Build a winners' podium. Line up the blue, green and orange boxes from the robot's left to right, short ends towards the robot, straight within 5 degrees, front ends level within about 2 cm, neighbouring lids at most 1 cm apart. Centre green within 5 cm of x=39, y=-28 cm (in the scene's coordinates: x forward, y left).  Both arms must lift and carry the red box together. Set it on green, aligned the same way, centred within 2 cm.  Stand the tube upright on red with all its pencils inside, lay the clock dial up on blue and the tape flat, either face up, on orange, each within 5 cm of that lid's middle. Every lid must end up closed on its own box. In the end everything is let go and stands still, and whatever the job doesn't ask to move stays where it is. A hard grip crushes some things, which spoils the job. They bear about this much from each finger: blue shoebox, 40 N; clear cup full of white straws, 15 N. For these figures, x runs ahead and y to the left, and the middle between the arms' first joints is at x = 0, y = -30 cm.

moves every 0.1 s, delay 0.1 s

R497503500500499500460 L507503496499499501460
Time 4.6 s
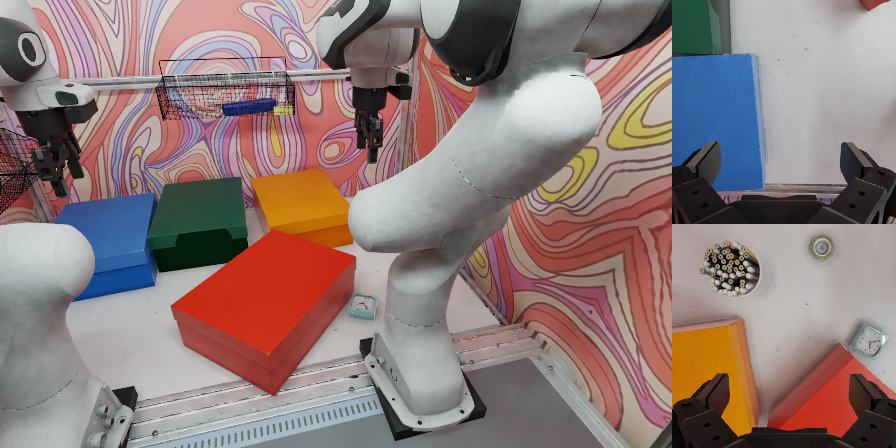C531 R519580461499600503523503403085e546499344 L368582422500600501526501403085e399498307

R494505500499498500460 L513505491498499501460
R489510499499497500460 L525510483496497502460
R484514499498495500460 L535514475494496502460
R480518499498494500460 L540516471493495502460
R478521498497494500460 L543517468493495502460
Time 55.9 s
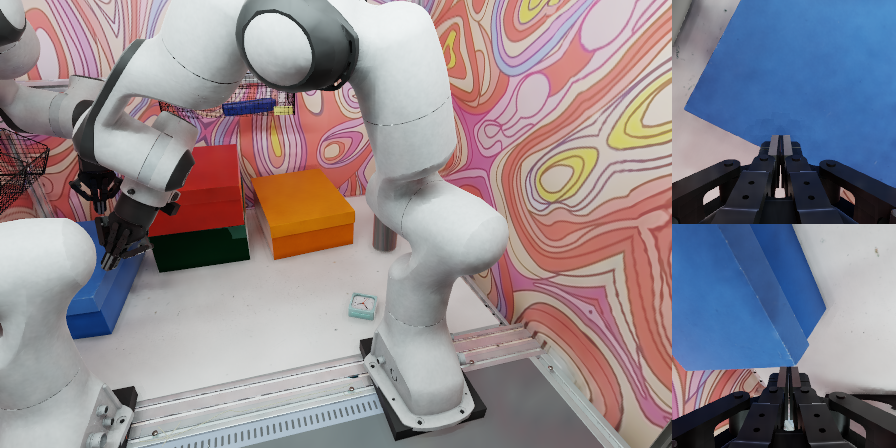C531 R384618407449580469586544473001e494503371 L341622472483598490429480433001e375500378

R535494519498509498499 L516500501507490494499
R539495523498510498499 L518500500507489493499
R532495517498508498499 L514499502506491495499
R533495518498508498499 L514498502506491495499
R534495520499508498499 L515498502507490495499
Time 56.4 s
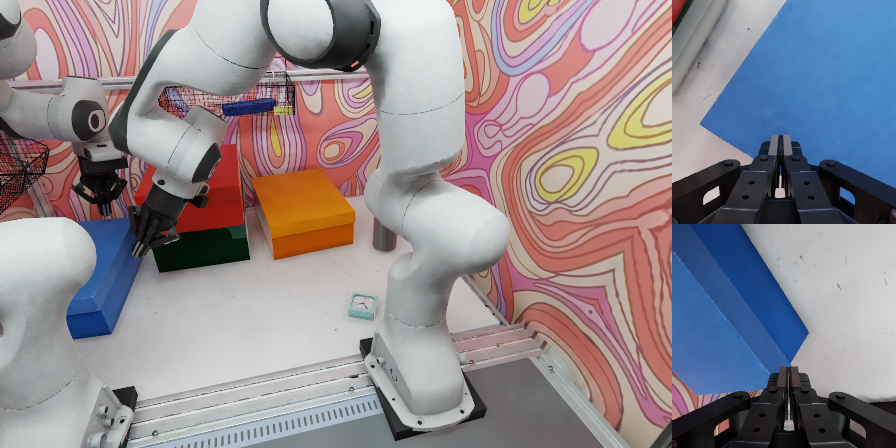C531 R395617417447580474582542462001e501499375 L346622469489599491435487425001e377499375

R538497523499509498499 L517499502507490494499
R530497516499507498499 L513499503506492496499
R531497517499507498499 L512498503506492496499
R532498519499508498499 L513498503506491496499
R535499524499509498499 L515498503507491495499
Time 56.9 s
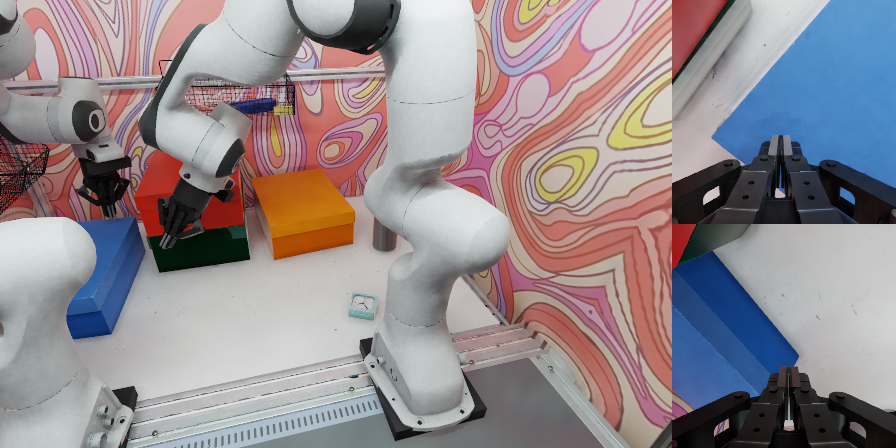C531 R406618426447582479579540454001e508496381 L350622467495600494441492420001e378497373

R528499518499507499499 L512498504506492496499
R529499519499507499499 L512498504506492496499
R531499522500508499499 L513497504506492496499
R535500526500509498499 L515497504506491496499
R527498520499507499499 L512497504506492497499
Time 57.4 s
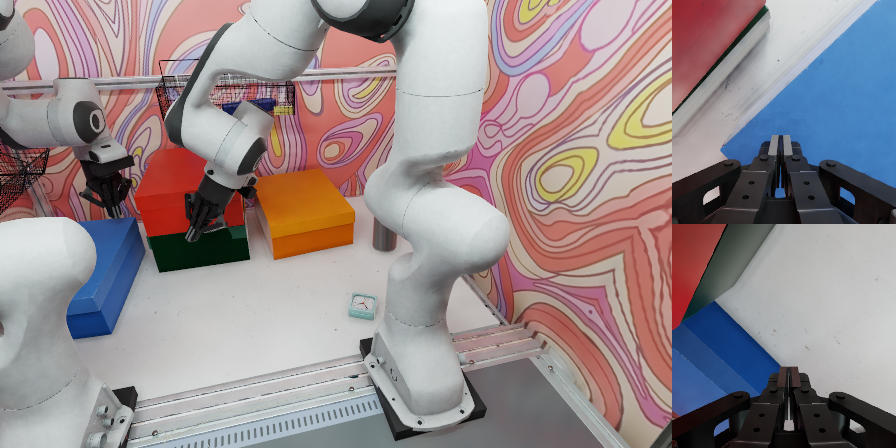C531 R417619435447583485575538446001e514494386 L355622466500600497447497415001e379496371

R528498520499507500499 L512497504506492497499
R529498523499508500499 L513497504506491496499
R534499527500509499499 L514497504506491496499
R526498521500507499499e531498524 L511497505505492497499
R527498522499507499499e532499524 L511497504506492496499
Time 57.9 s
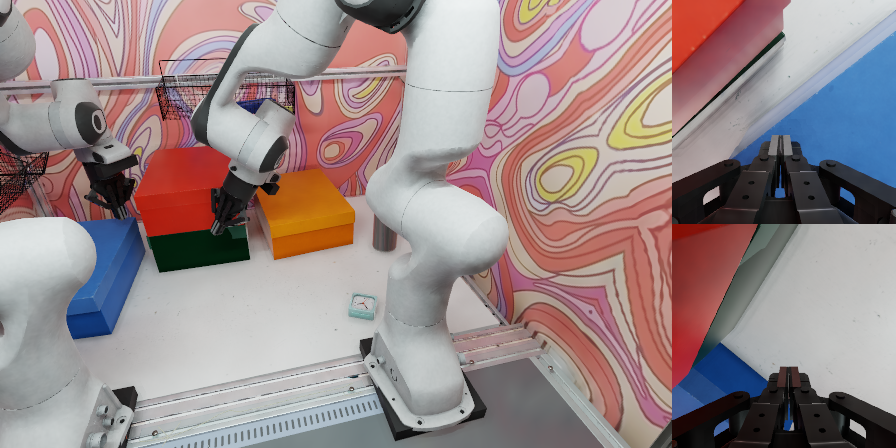C531 R429621445448585491570536438001e521493392 L359622464504600500454501411001e381495368

R527498523499508500499 L513497504506491496499
R528500524499509500499 L514498503506490495499
R529501529499512499499 L515498502507488494499
R529501532499514498499 L515498501507485493499
R520500526500511498499 L511498502506488494499
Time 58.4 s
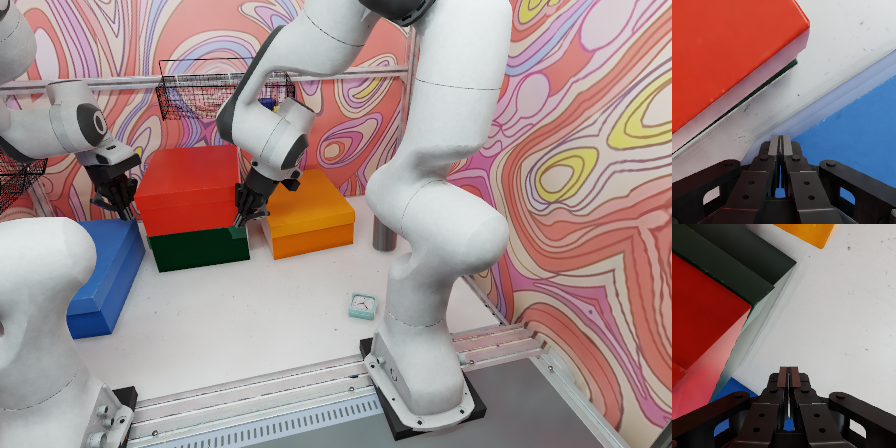C531 R440622455449586496563534430001e527493397 L364622463510599504463507407001e382494366

R515500525500512497499 L509498501506486493499
R510501526500513496499 L509498501507484492499
R507501522500510496499 L506498502506487494499
R501501524500512494499 L505500501507486493499
R495501523500513494499 L505500501507485492499
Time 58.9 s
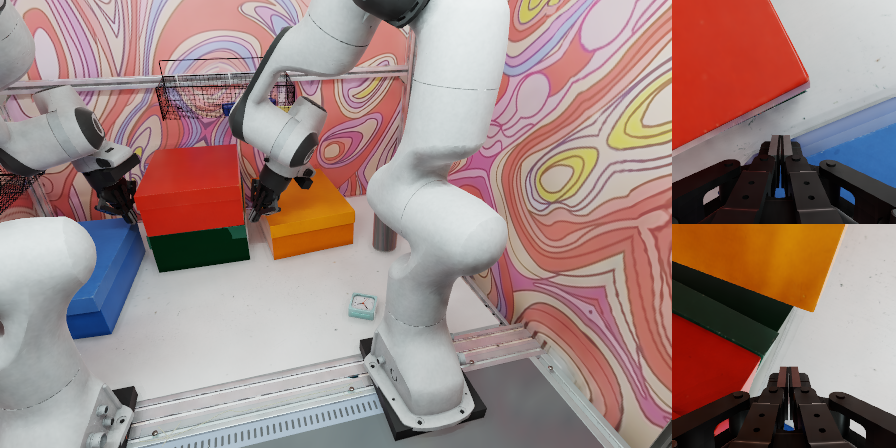C531 R447623463450587501552531421001e526493396 L368623460518598510479514403001e384493363

R493501521500512494499 L504500502507486493499
R492502520500511493499e446510469 L502500501506487493499
R493502517500510494499 L502499502506489494499
R493502516500509494499 L501498503506490495499
R493502515500508495499 L501498504505491496499
